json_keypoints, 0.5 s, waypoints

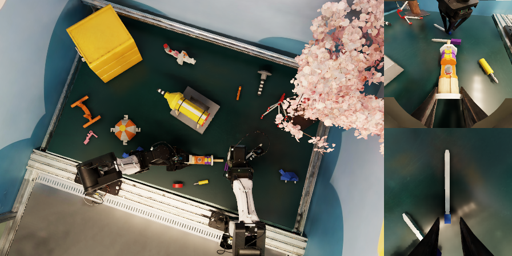R 268 -268 23, 28 -19 -94, -53 -85 1, 36. L 209 -40 23, 24 -83 -51, -96 -29 1, 44. Camera 173 -67 1404, 12 4 -99, 30 -95 0
{"right": {"points": [235.3, -245.6, 136.0, 283.2, -244.7, 22.5, 253.7, -291.9, 23.3]}, "left": {"points": [180.0, 59.2, 83.6, 178.8, -49.3, 23.2, 239.8, -31.1, 22.8]}}

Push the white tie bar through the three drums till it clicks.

{"right": {"points": [237.4, -244.2, 130.1, 282.9, -240.8, 15.7, 253.9, -288.2, 16.3]}, "left": {"points": [178.5, 58.6, 83.7, 199.7, -43.1, 23.0, 218.8, -37.2, 23.0]}}
